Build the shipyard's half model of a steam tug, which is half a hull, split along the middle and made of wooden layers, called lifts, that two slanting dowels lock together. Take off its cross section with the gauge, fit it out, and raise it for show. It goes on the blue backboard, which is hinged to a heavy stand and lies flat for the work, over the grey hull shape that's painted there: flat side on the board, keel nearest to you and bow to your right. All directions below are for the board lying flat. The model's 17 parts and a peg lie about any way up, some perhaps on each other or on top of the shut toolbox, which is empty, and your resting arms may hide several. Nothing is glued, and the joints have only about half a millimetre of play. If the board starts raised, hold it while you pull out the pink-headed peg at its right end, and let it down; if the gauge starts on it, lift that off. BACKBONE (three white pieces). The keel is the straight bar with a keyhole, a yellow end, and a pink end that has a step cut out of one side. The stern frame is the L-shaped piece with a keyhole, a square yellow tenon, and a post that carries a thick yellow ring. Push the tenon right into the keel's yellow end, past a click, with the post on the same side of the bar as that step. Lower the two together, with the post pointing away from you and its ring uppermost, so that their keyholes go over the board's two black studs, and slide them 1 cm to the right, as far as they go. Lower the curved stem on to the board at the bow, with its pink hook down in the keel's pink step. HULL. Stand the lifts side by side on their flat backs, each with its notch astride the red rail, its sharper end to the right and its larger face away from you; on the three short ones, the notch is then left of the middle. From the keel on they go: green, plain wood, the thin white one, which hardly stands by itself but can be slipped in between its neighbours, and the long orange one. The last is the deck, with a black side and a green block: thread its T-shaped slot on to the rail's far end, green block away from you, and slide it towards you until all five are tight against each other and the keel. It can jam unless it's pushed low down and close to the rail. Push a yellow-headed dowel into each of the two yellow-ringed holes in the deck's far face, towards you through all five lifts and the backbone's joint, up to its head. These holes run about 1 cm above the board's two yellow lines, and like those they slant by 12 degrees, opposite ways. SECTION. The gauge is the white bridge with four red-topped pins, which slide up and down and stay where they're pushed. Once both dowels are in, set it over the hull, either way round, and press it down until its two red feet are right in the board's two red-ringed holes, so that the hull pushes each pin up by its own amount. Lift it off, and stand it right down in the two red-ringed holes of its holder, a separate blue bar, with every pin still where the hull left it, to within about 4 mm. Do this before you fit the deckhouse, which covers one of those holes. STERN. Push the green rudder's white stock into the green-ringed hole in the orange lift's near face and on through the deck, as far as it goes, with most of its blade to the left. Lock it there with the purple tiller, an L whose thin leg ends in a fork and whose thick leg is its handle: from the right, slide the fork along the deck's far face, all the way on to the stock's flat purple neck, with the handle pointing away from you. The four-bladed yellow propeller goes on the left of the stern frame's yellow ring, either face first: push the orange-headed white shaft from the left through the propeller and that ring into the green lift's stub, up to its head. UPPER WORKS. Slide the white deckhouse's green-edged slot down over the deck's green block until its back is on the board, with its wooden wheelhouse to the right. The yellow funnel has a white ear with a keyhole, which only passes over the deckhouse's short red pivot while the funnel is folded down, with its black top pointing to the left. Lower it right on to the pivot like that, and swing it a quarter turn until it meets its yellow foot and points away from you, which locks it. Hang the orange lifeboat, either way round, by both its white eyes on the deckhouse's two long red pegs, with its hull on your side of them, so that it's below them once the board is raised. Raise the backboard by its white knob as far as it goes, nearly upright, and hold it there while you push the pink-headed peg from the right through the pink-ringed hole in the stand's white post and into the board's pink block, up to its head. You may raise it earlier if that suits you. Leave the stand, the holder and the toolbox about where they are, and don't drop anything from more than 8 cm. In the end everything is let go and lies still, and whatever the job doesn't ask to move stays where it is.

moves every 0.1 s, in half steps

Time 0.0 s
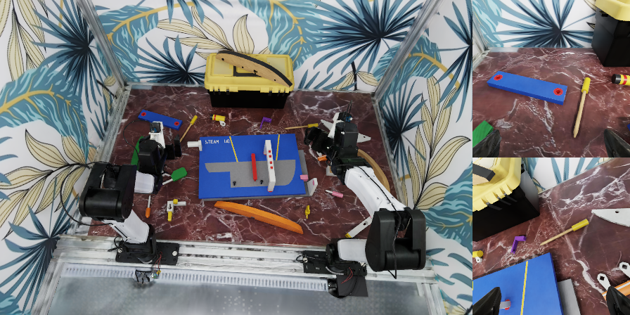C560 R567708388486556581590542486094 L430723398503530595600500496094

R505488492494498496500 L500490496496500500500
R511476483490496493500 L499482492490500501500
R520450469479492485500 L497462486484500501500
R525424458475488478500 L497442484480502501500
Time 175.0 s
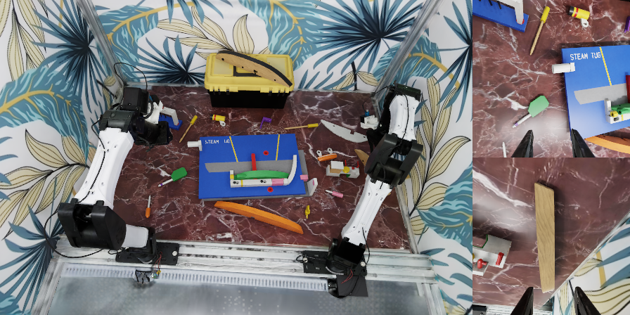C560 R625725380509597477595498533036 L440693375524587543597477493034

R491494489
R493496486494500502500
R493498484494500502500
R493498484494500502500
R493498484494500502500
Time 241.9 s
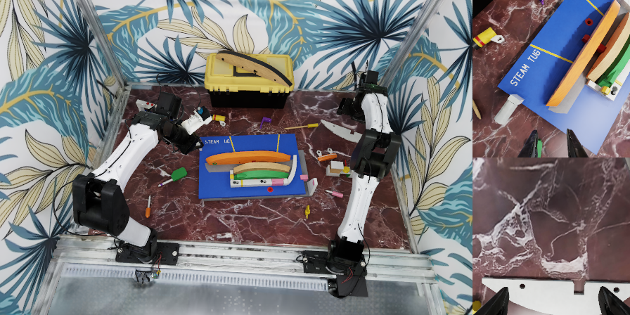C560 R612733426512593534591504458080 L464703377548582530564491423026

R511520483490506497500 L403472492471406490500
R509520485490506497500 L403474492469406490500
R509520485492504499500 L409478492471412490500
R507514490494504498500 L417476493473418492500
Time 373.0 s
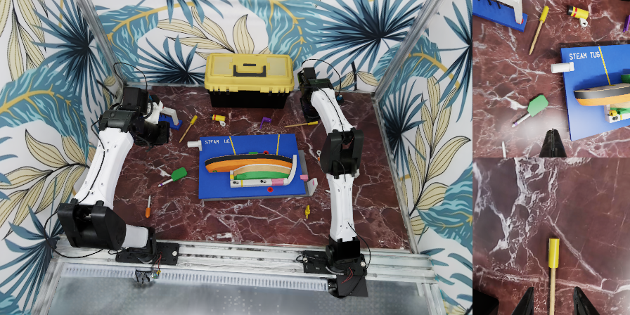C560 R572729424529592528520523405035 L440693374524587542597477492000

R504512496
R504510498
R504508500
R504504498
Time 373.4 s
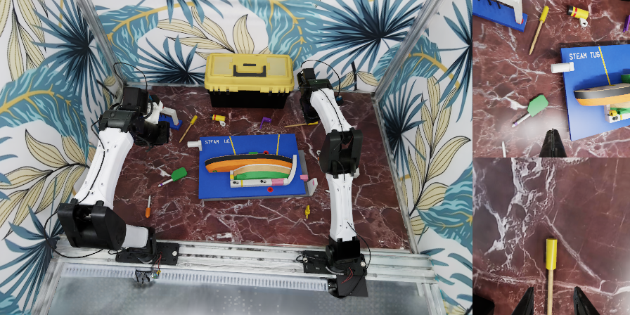C560 R573730424529592527520521404035 L440693374524587542597477492000

hold
hold
hold
hold
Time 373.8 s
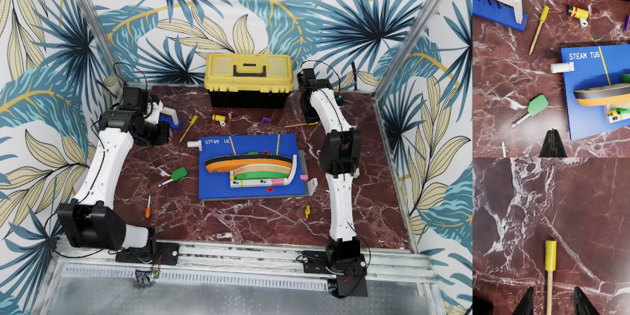C560 R573730424530592526520521404035 L440693374524587542597477492000

hold
R502510504
R507520508500498502500
R509530509
R509540509
R511546511498496504500
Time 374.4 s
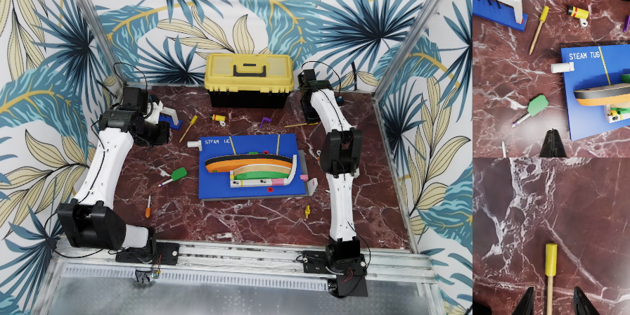C560 R574733425530592527520521404035 L440693374524587542597477492000

R509548511498496504500
R505546512500496506500
R501542512500496506500
R495532510500496506500
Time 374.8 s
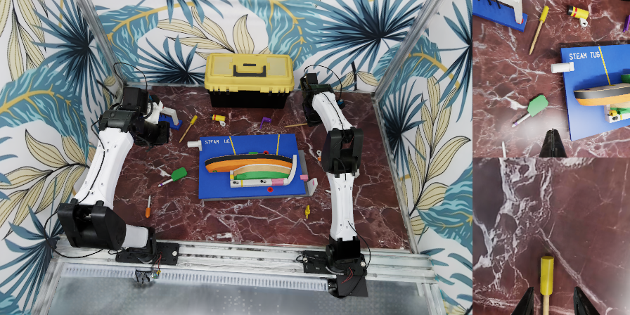C560 R577738425531592526520520404035 L440693374524587542597477492000

R493528512500496506500
R493528510500496506500
R493530510500496506500
R495528510500496506500
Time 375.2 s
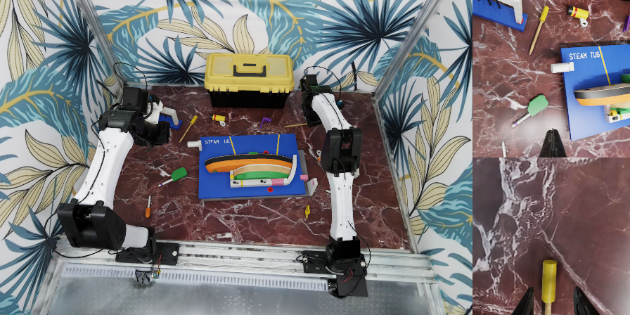C560 R577740427531591527521521404035 L440693374524587542597477492000

R497530508500498506500
R496532506498498506500
R494530504498498506500
R492526503498496506500
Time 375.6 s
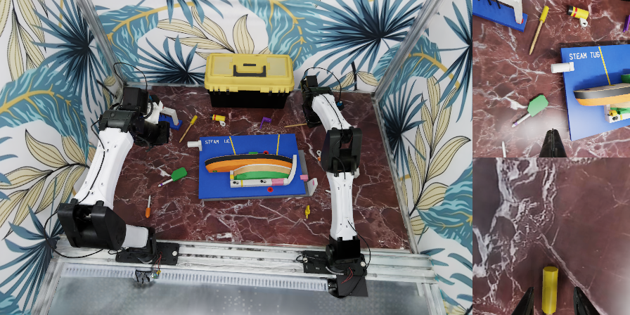C560 R578742427531591527521521404035 L440693374524587542597477492000

R490518503498496506500
R490514503498496506500
R490514503500498506500
R490514501500498506500
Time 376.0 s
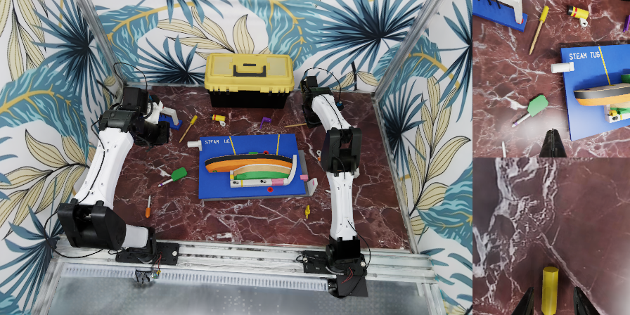C560 R578743428530592527521521405035 L440693374524587542597477492000

R492512501500498506500
R494508500
hold
hold
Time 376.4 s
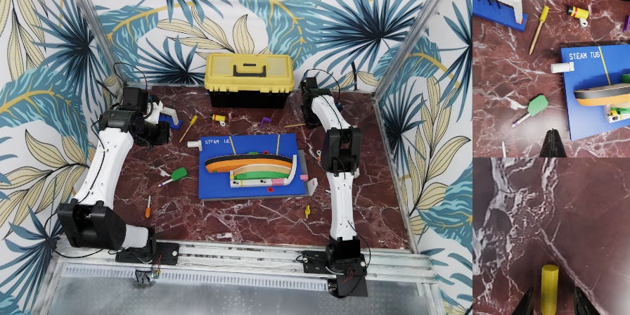C560 R577744427527592527521521405035 L440693374524587542597477492000

hold
hold
R502498500500500498465
R502498500500500498465
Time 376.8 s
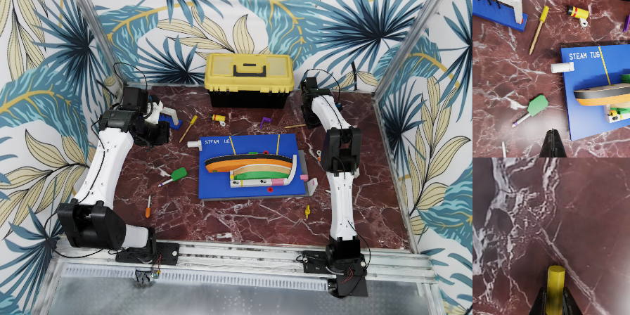C560 R577744428527592527522521405014 L440693374524587542597477492000

R502500500500500500486
R502500500500500500487
R502500500500500498487
R500500500500500500487
R500500500
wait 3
R496472496
R490444495
R442428496502482502490
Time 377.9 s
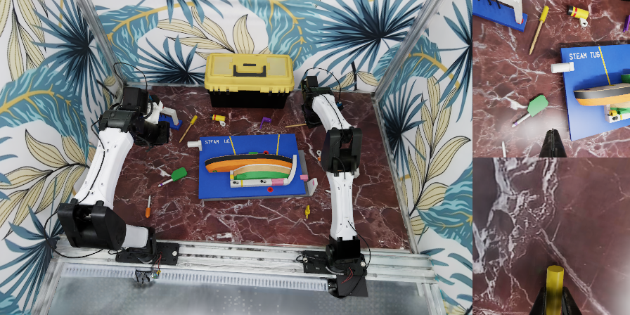C560 R577741428527592527522521405014 L440693374524587542597477492000

R396424499504468504490
R347432486504452506490
R319420484507444508490
R318408478511440511490
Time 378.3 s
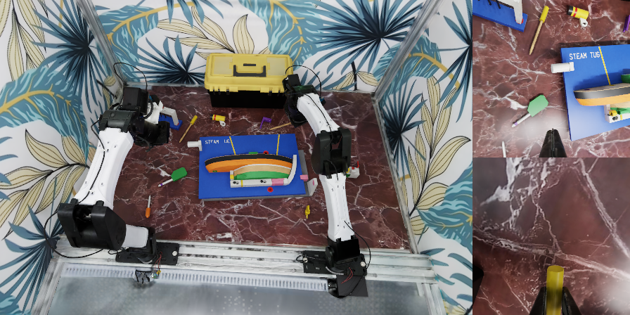C560 R555738426519593531543520412014 L440693374524587542597477492000

R332398475515442511490
R343394466515444511490
R345396460517442511490
R387426459508432501490
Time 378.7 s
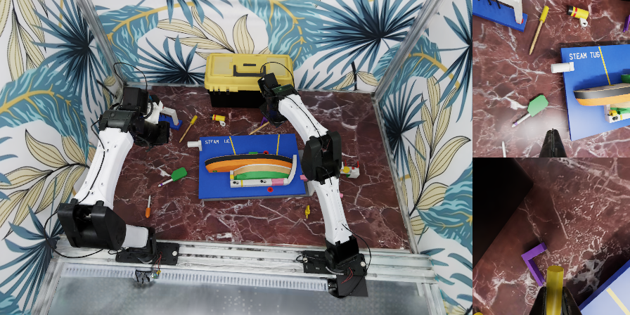C560 R530729420506593537566524429014 L440693374524587542597477492000

R431454460499422492490
R512490475491418481490
R573514487486418471490
R595522486484424471490
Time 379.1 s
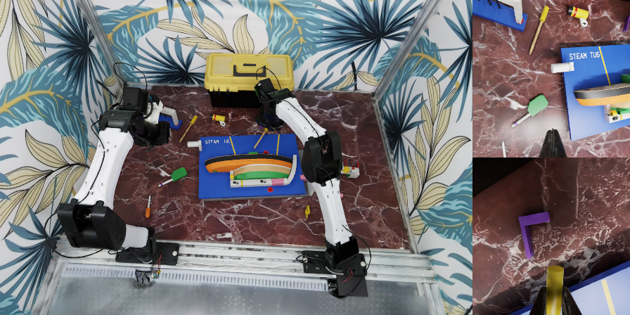C560 R531734414503596528590510457014 L440693374524587542597477492000

R587516484488430477490
R541494481497448488490
R506484474500464494490
R492484472498478496490
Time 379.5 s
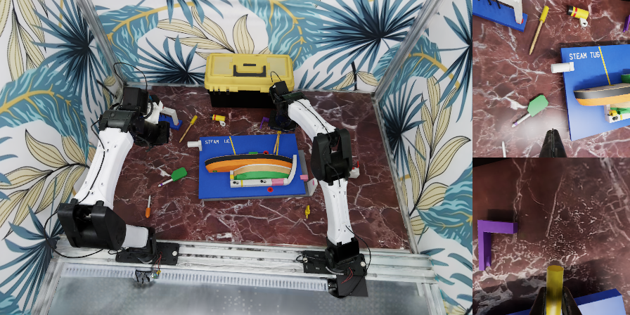C560 R540738415503596528597503478014 L440693374524587542597477492000

R494484472496488498490
R494484472494492498490
R496484472494494500490
R496484472494496500490
